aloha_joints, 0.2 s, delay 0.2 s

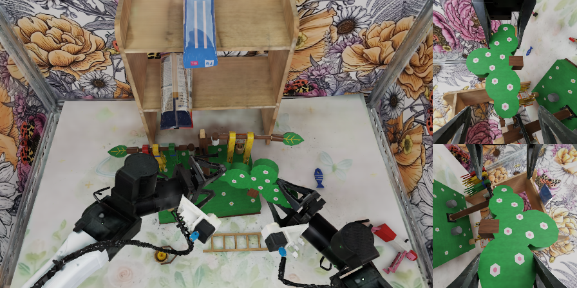R joints 24 48 22 26 -18 -70, 275 -131 261, 76 65 1, 21 -26 94, 60. L joints -34 75 63 -10 30 97, 289 6 294, 38 -86 -33, -21 27 -94, 84. Camera -8 14 926, 53 -2 -85, -2 -100 1
[-0.587, 1.308, 1.098, -0.183, 0.531, 1.691, 0.90, 0.410, 0.833, 0.382, 0.459, -0.316, -1.215, 0.64]

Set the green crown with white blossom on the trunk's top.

[-0.653, 1.413, 1.139, -0.076, 0.437, 1.652, 0.90, 0.417, 0.831, 0.381, 0.446, -0.304, -1.213, 0.51]
